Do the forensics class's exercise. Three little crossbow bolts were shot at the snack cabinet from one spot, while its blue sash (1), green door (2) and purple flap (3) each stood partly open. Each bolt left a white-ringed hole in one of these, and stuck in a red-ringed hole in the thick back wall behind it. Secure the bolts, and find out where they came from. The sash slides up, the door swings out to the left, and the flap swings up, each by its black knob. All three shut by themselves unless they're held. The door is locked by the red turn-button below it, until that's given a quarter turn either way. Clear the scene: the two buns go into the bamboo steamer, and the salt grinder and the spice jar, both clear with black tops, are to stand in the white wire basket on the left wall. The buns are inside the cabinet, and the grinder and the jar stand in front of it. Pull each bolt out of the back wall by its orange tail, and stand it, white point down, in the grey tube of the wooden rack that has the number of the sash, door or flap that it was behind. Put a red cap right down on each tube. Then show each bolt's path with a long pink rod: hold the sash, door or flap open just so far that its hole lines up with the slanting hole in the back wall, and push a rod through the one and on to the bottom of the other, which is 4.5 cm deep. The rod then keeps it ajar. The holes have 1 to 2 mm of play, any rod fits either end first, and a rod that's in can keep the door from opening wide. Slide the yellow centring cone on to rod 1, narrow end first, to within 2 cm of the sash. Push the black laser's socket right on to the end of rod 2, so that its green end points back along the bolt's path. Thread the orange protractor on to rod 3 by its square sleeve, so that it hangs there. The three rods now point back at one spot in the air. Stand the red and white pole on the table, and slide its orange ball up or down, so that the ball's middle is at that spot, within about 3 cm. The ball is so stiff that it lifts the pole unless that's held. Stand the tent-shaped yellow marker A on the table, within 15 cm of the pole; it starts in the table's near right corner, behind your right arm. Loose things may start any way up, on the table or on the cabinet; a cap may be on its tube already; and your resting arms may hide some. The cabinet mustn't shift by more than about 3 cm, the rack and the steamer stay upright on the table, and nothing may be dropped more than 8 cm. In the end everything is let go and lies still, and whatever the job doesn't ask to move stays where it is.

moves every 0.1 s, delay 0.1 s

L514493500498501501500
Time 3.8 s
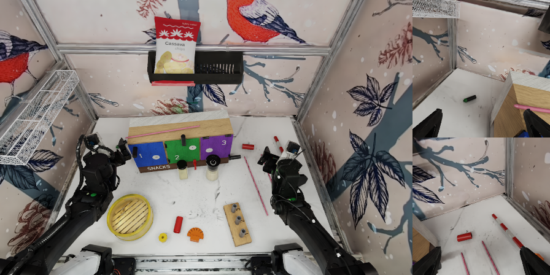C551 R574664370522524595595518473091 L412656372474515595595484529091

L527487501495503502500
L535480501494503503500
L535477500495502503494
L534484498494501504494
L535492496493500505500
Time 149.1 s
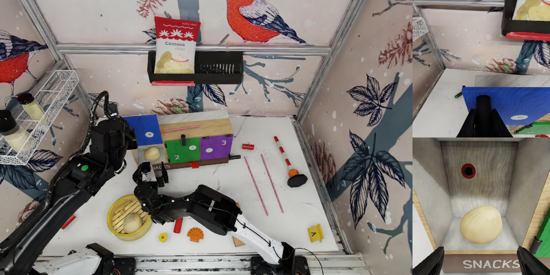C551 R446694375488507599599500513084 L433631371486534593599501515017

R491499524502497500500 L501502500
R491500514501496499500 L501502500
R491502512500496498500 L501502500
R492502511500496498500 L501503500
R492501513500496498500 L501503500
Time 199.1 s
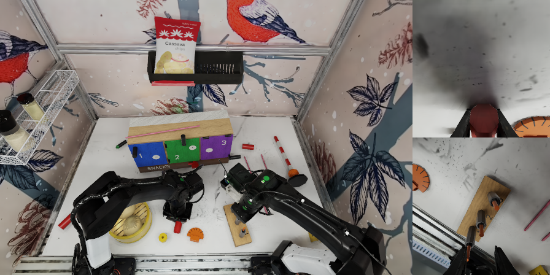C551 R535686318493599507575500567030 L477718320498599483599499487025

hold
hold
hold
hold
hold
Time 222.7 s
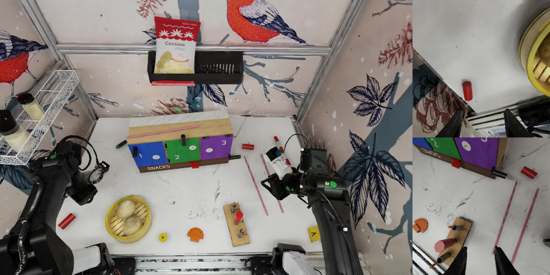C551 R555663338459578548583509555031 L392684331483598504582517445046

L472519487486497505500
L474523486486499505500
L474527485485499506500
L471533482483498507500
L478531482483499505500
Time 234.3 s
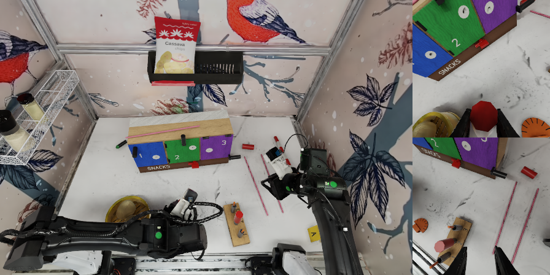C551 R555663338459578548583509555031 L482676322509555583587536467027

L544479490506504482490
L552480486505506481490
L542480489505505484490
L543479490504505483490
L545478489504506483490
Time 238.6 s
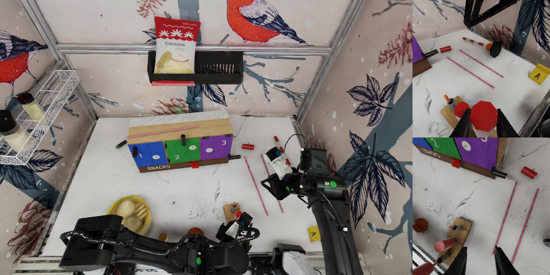C551 R555663338459578548583509555031 L537675308560533573578499437027

L500523499
L496524501
L495523501
L495522501
L494527501500499504490
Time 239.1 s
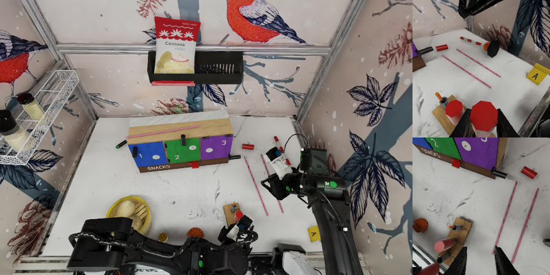C551 R555663338459578548583509555031 L539679308561530573577496437027

L493529501500500505490
L492532501500500507490
L491535500499501508490
L491538500499501509490
L490541500499501510490
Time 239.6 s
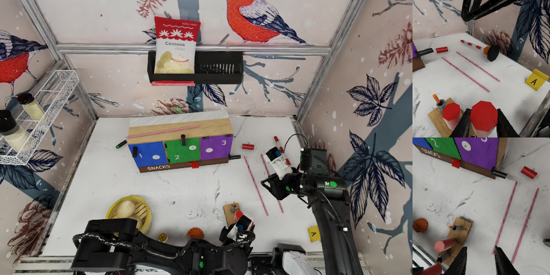C551 R555663338459578548583509555031 L540679308562526574578492438027

L489544500499501512490
L488547500499501513490
L487548500499501514490
L489531501499500509490
L491518501499500505490
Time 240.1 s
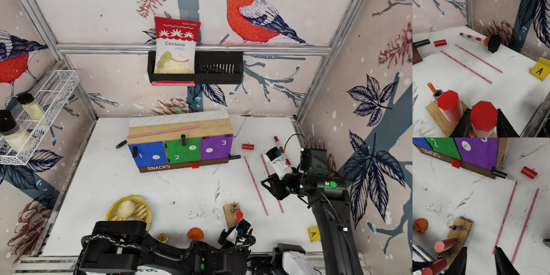C551 R555663338459578548583509555031 L539687308561530573578496437027

L491518501499500505490
L491518501499500505490
L491519501499500505490
L491518501499500505490
L491518501500500506490
L492518501500500507490
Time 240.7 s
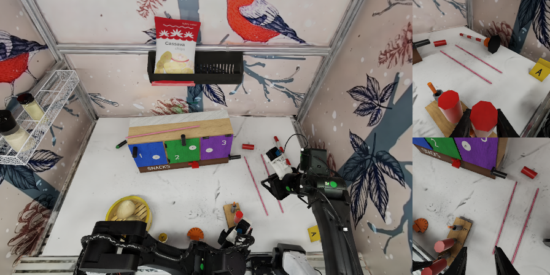C551 R555663338459578548583509555031 L539687308561529573577495437027

L492518502500500507490
L493516501500500507490
L493516501500500507490
L493516500500500508490
L493515501500500508490
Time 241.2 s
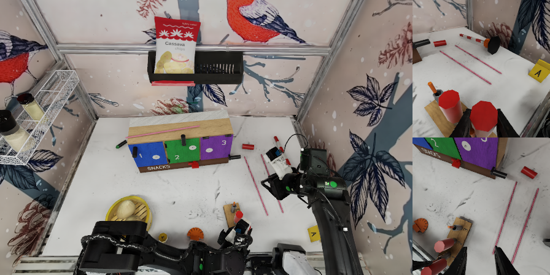C551 R555663338459578548583509555031 L539687308562528573577494437027

L493515500500500508490
L493516500500500508490
L494516500500500508490
L493516500500500508490
L493515500500500508490
L493516500500500508490
L493507501500500508490
L493500501500500508490
L493492500500500508490
L494484500501500507490
L496484501501500505490
L498484502
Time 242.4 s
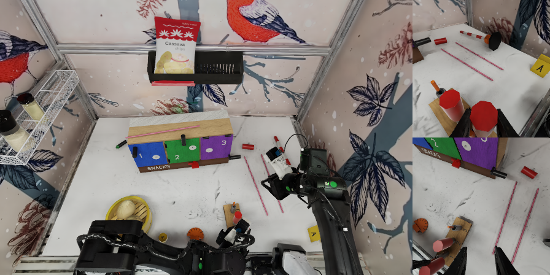C551 R555663338459578548583509555031 L537687307561533572577498436027

L500484502
L501484502
L501484502
L501484502
L501484502501499497490
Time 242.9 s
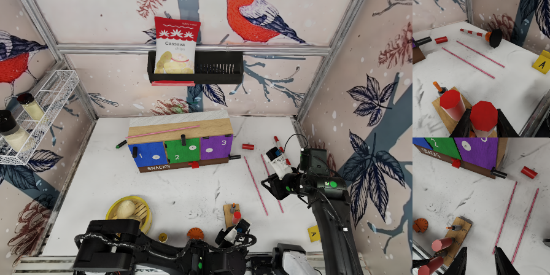C551 R555663338459578548583509555031 L537688307560535572577501436027

L502484502501499496490
L503485501501499496490
L504485501501499495490
L504485501501499495490
L504485502501499494490
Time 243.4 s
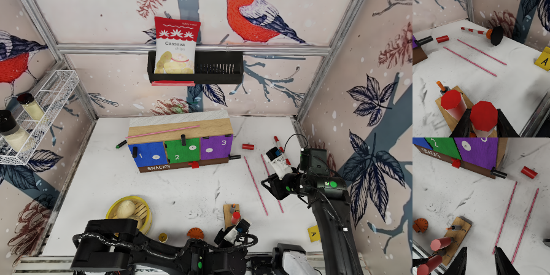C551 R555663338459578548583509555031 L536688307559537572577503436027

L504486502501499494490
L504486501500499494490
L504488501500499494490
L505490500500500495490
L504494500499500496490
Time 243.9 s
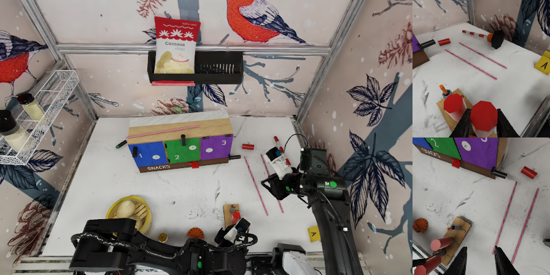C551 R555663338459578548583509555031 L536685308559534573578502437027

L503498499
L502500499
L501501499
L501502499
L501502499
L500502499
L500502499
L500502499
L500502499
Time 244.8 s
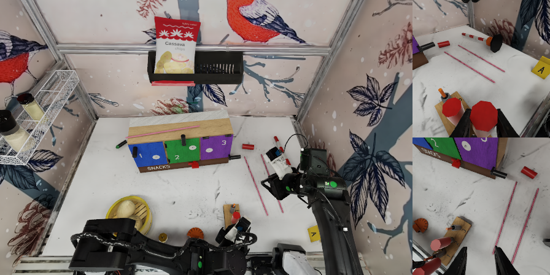C551 R555663338459578548583509555031 L537684308559533573578500437027

L500502499
L500502499
L500495500
L500489500
L500480500
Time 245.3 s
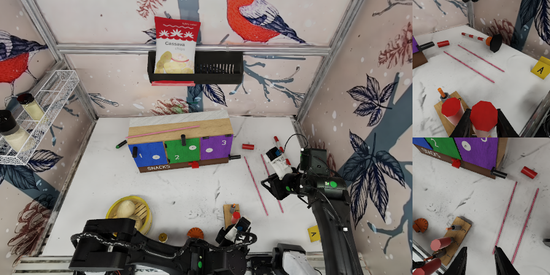C551 R555663338459578548583509555031 L537683308560533573578499437027

L499473500
L492467499
L484466498
L483483498500500503490
L488499498500500504490
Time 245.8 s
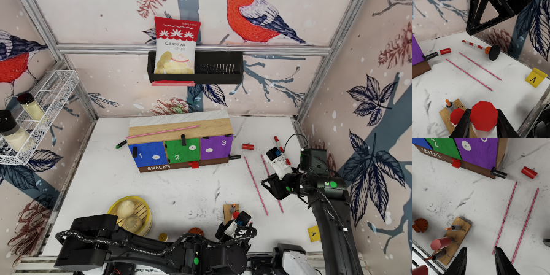C551 R555663338459578548583509555031 L535669308561531573577496437027

L492515498501500505490
L493523497501500507490
L493526497501500506490
L494524497501500505490
L495523497501500505490
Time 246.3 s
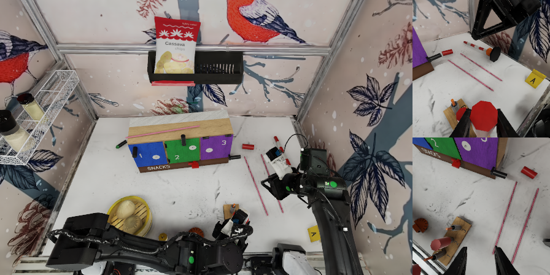C551 R555663338459578548583509555031 L534670308561532573578496437027

L496520498501500504490
L497518498501500504490
L497518498501500504490
L497517498501500504490
L497518498501500505490
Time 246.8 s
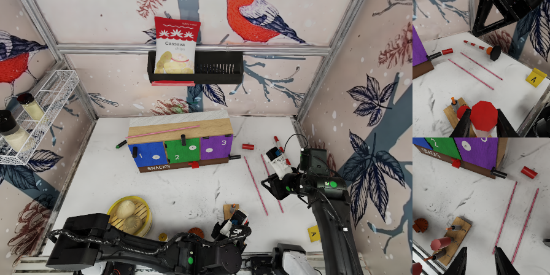C551 R555663338459578548583509555031 L533671308561531573577496437027

L497518498501500505490
L497516498501500505490
L498511499501499503490
L499504500
hold
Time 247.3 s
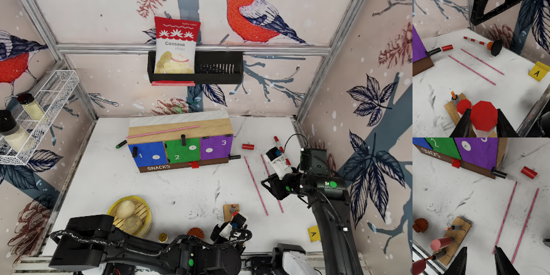C551 R555663338459578548583509555031 L532675307560533573577499437027

hold
hold
hold
hold
hold
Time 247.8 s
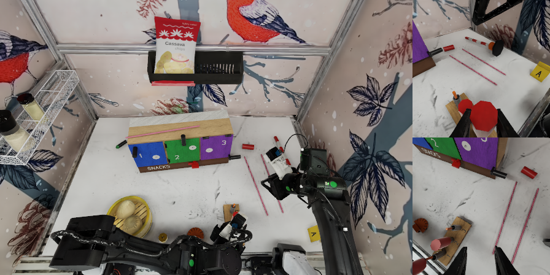C551 R555663338459578548583509555031 L532675307559533574578500437027

L500506499500501498490
L500513500499501497490
L500519499
L502521499
L504517498
L504515498
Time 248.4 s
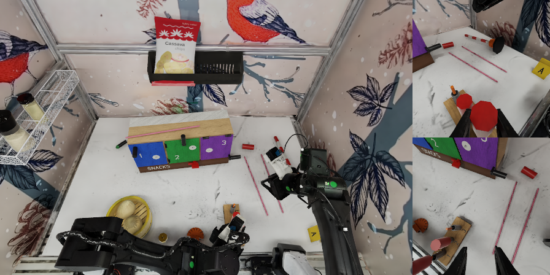C551 R555663338459578548583509555031 L532681307560532574578499437027

L503514498
L501514499
L500512499
L499512499
L499516499
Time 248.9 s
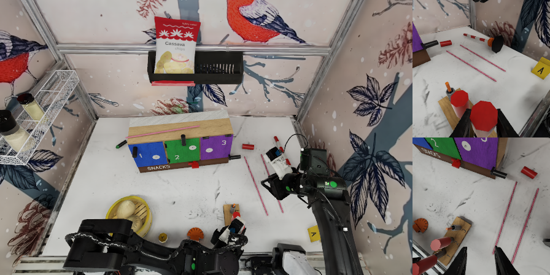C551 R555663338459578548583509555031 L533684307561530574578496437027

L498519499500501503490
L498522499499502504490
L498525498499502506490
L497528498499503507490
L497531498499503508490
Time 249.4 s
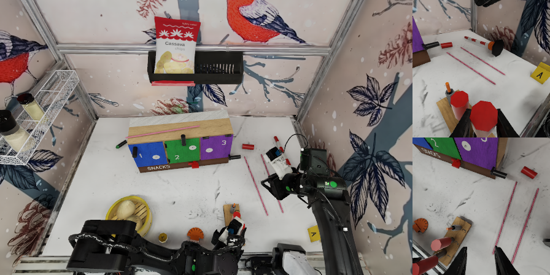C551 R555663338459578548583509555031 L533684307560527575579493439027

L496531498499503509490
L496531498498504510490
L496531498498504511490
L495531498498504512490
L495531498498504512490
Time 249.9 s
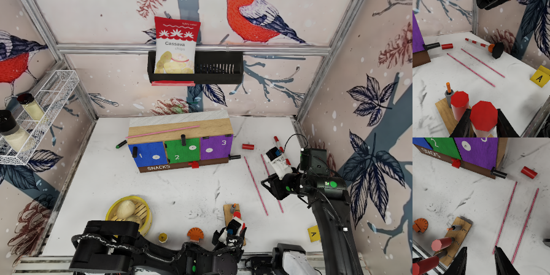C551 R555663338459578548583509555031 L534684308560524576579491440027

L496531497498504512490
L496531497498504512490
L496529496498505511490
L496529497498504511490
L496529496498505511490
L496529496498505512490
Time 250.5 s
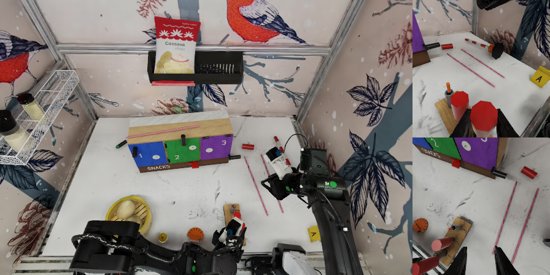C551 R555663338459578548583509555031 L534685307561525575579492439027

L497521497499503509490
L497516498499502508490
L497516499499502508490
L497517499499502508490
L497516498499502508490
L497516498499502508490
L497516498499502508490
L497516499499502508490
L497517499499502508490
L497516499499502508490
L497516498499502508490
L497508498499502508490
L496500499499502508490
L496493499499502508490
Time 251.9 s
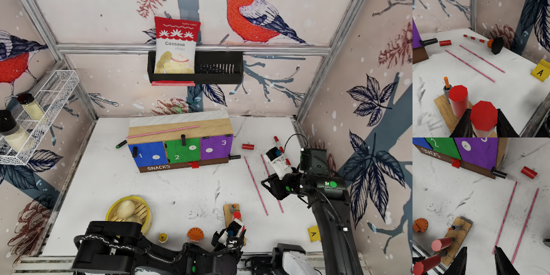C551 R555663338459578548583509555031 L534687307561527575578493438027

L496485499499502507490
L496485499500501505490
L497485501
L499484501
L499484502
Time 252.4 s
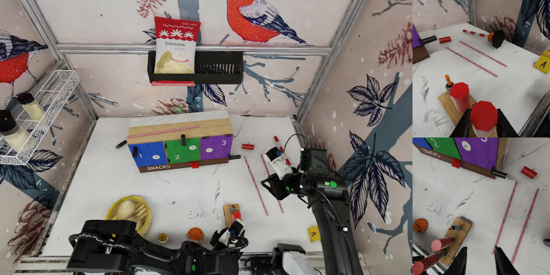C551 R555663338459578548583509555031 L533688307560533573577499437027

L499483502
L499483502
L499484501
L501485501500499497490
L502486502500499496490
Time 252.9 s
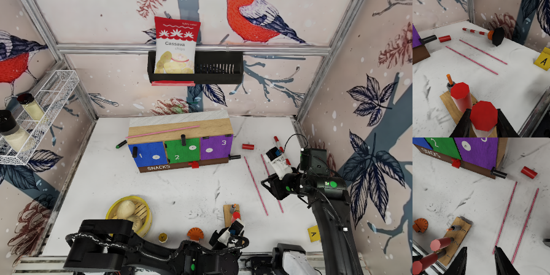C551 R555663338459578548583509555031 L532688306560535572577501436027

L503486502500499495490
L504487501500499495490
L505487500500499494490
L504489501500499495490
L502492501500499496490
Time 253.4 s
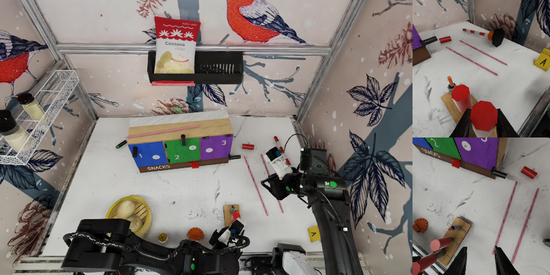C551 R555663338459578548583509555031 L532686306560535572577501436027

L501494501501499496490
L501496501501499497490
L500498501
L499500501
L499502501
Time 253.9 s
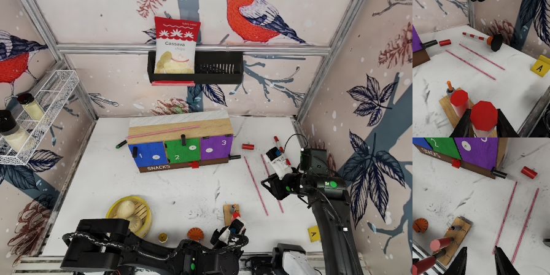C551 R555663338459578548583509555031 L533684306561532573577498437027

L499503501
L499503500
L499503499
L499503500
L499503500
L499503500
L499503500
L499505500
L499507499
L499509499
L499510500
L499513500
L499516500
L499519499501500503490
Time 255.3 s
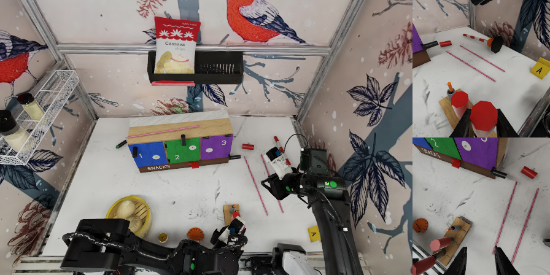C551 R555663338459578548583509555031 L533683307561531573578496437027

L499521500501500504490
L498522500501500504490
L498524499500500505490
L497527499500501505490
L497530498500502506490
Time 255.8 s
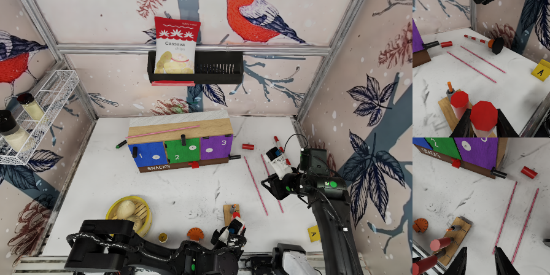C551 R555663338459578548583509555031 L533684307560529575579495438027

L497531497500502507490
L498531497499502508490
L497531497499503510490
L497531496499503510490
L497531496499503510490
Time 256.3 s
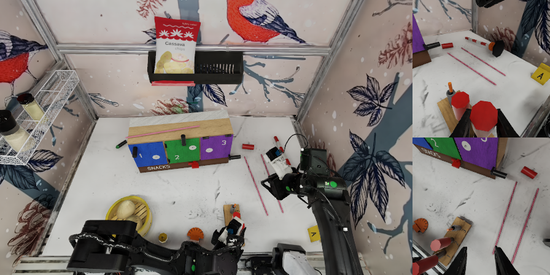C551 R555663338459578548583509555031 L533684308560526575579493439027

L497531496499503510490
L497530497499503510490
L496529497499504511490
L496529496499504511490
L496530495499504512490
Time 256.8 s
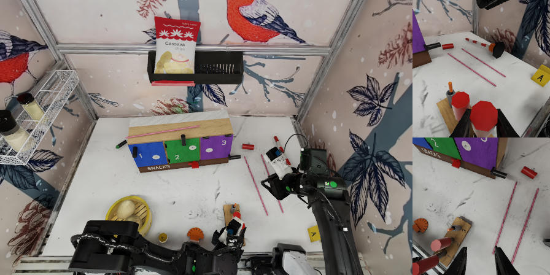C551 R555663338459578548583509555031 L533684308560525576580492440027

L496530495499504512490
L496530496499504512490
L496529496499504511490
L496529496499504511490
L500500500500500500490
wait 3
L499501497499502505490
L496500495498504509490
L495499494498505512490
L495499495498504511490
L498499496499503507490
L501489498
L502486498
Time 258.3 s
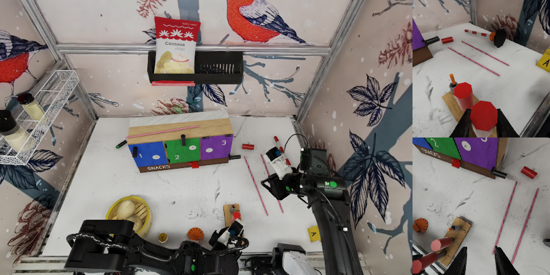C551 R555663338459578548583509555031 L531687307559533574578502437027

L502486498
L502486498
L502486498
L503486499499500497490
L504487499499500496490
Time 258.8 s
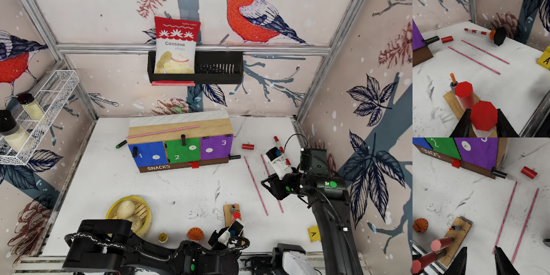C551 R555663338459578548583509555031 L531687306558535573577503437027

L504488499500500495490
L502492500500500496490
L501496500500500497490
L501497500
L501498500
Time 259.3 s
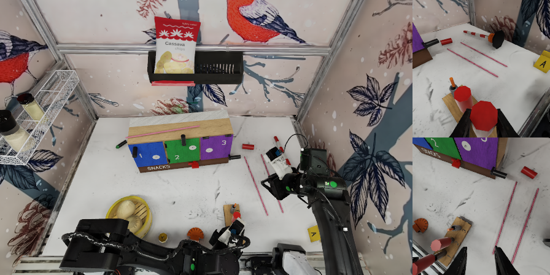C551 R555663338459578548583509555031 L532684306560534573577501436027

hold
hold
hold
L499502500
L498502500
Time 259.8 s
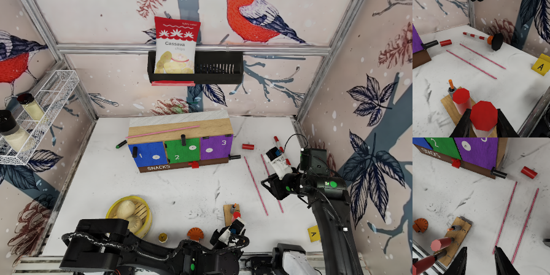C551 R555663338459578548583509555031 L532684306560533573577500436027

L498502500
L498502500
L498502501
L499504501
L499506502
L500507502
L501509502
L501512502
L501515502
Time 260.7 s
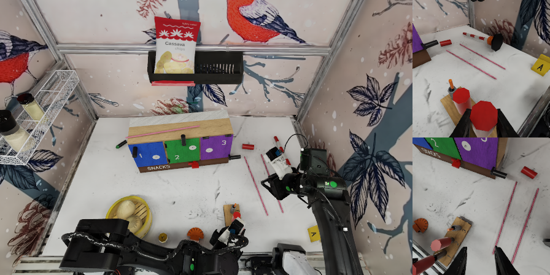C551 R555663338459578548583509555031 L532684306561532573577499436027

L500519502
L500521502
L500524502
L500524502500500503490
L499527503500500504490
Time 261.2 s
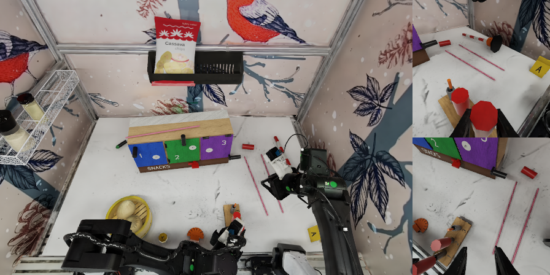C551 R555663338459578548583509555031 L533684306562530573577496436027

L498530503501499506490
L497532503501500508490
L496531503501500509490
L495532502500500510490
L495531502500500511490
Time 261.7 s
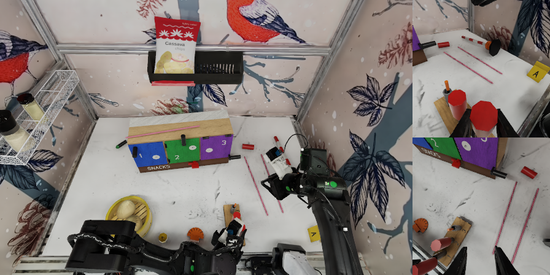C551 R555663338459578548583509555031 L534684306563527573577492437027

L495532502500500511490
L495531502500500511490
L495532502501500511490
L495531501500501512490
L496527500500502511490
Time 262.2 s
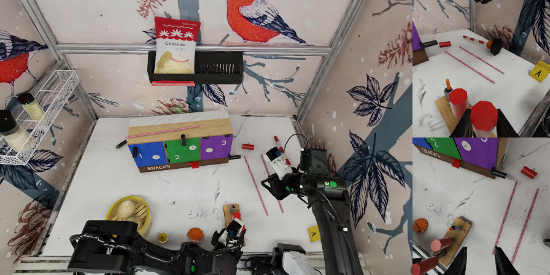C551 R555663338459578548583509555031 L533686307561527574578494438027

L497517499499502508490
L497517499499502508490
L497517499499502508490
L497516499499502508490
L497516499499502507490
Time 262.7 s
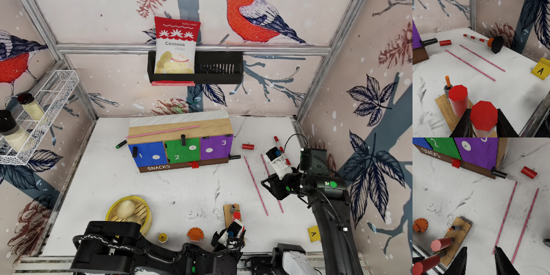C551 R555663338459578548583509555031 L533687307561527574578494438027

L497516499499502507490
L497516499500502507490
L496516499500502507490
L497516499499502507490
L497516499499502507490
L496508499499502507490
L496500499499502507490
L496492499499502507490
L496485500500502506490
L496485500500501504490
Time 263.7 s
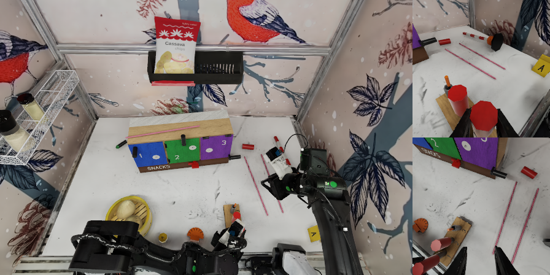C551 R555663338459578548583509555031 L533687306561531573578498437027

L498484501
L501478501501499496490
L503473501501499493490
L503473501501499493490
L503473501501498493490
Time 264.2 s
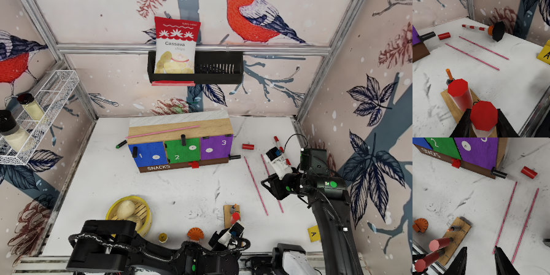C551 R555663338459578548583509555031 L531691306559537572576504435026

L504474502501498493490
L504475502501498492490
L505475503501498491490
L506476502501498490490
L507477502501498490490
